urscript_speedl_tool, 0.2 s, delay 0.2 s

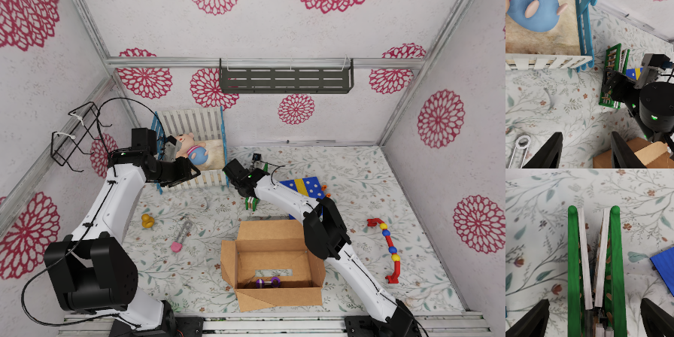R 4 745 547, 18 72 68, 97 -2 -24, 91. L -206 584 459, 46 75 47, 86 -51 -2, 46. Camera 803, -1 77 64, 100 1 0

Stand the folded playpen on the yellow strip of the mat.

speedl(in_tool([-0.002, -0.002, 0.000, -0.02, 0.00, 0.02]), a=5) # right
rq_move(225) # right
speedl(in_tool([-0.007, -0.005, 0.005, 0.00, -0.03, 0.01]), a=5) # left
rq_move(127) # left
